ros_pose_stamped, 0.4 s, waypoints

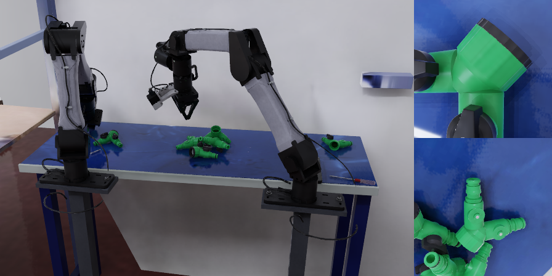R 288 66 134, 21 2 -98, 83 53 19, 42. L 357 442 22, 49 29 -82, 24 -95 -19, 21. Camera -1010 -241 610, 91 16 -39, 18 -98 0
right_pose: {position: {x: 0.2876, y: 0.0664, z: 0.1337}, orientation: {x: 0.482, y: 0.870, z: 0.062, w: 0.087}}
right_gripper: {position: 0.0418}
left_pose: {position: {x: 0.3569, y: 0.4418, z: 0.0216}, orientation: {x: -0.950, y: -0.093, z: -0.271, w: 0.125}}
left_gripper: {position: 0.0207}

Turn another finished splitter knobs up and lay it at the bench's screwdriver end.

right_pose: {position: {x: 0.2879, y: 0.0680, z: 0.1216}, orientation: {x: 0.486, y: 0.868, z: 0.052, w: 0.089}}
right_gripper: {position: 0.0563}
left_pose: {position: {x: 0.3569, y: 0.4418, z: 0.0215}, orientation: {x: -0.950, y: -0.091, z: -0.271, w: 0.126}}
left_gripper: {position: 0.0416}
